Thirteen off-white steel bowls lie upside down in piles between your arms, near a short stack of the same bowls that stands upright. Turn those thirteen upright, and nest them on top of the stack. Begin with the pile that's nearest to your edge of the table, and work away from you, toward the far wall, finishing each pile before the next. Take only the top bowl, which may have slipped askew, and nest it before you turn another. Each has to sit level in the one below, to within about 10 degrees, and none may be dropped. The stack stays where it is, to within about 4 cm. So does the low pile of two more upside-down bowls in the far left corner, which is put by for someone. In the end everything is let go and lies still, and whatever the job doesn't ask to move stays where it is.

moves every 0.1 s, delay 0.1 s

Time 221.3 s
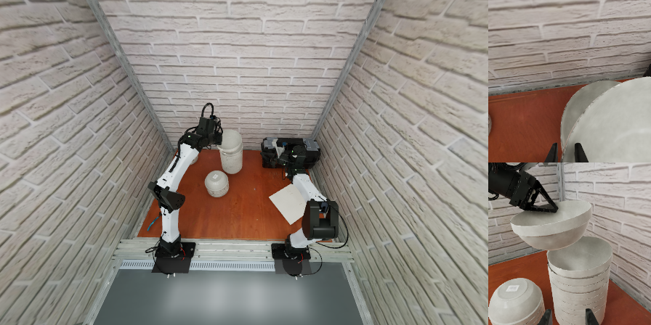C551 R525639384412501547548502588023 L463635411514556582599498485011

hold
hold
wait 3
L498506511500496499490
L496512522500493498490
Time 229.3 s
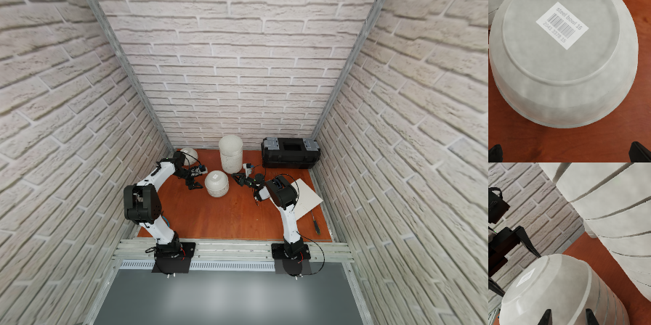C551 R480696380409496541529563572023 L438696369557581514525499403093

R484519507 L511527507500499501500
R490499508505501501500 L506514506
R495493506505501501500 L502508506
R499496503503501501500 L500505505
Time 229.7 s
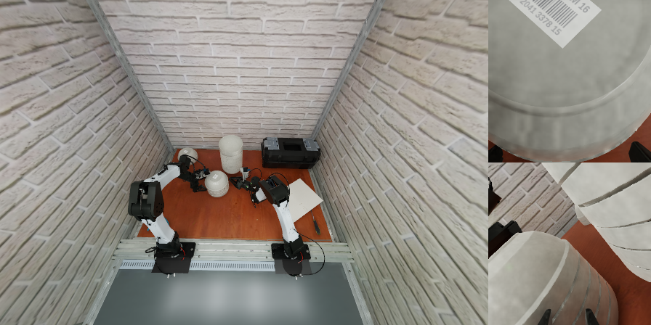C551 R477702381409497541529564571023 L441701370557581513525498403093

R499497502 L499505504
R499497502 L499505503
R499497502 L499505503
R499498501 L499505502
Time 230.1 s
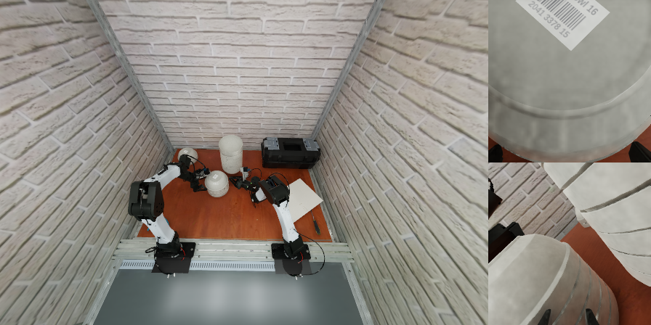C551 R477701382409496541529563572023 L441701370557581514526499403093

L499504501
hold
hold
hold
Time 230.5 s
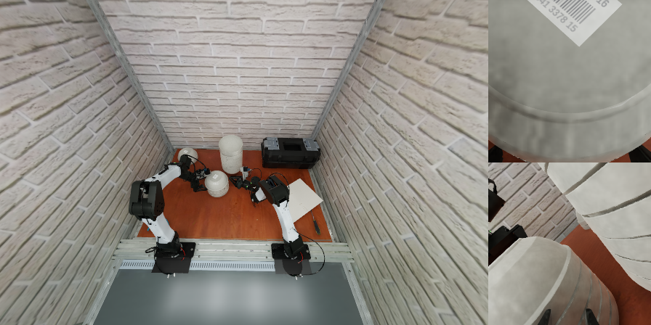C551 R477701382409495541529563572023 L441702371556582514526499404093

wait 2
R496500496500498500500 L506499500500502500500
R492500493 L511499500501504500500
R486500485500494499500 L515496502503504498500
R482500480500491499500 L516493505505504496500
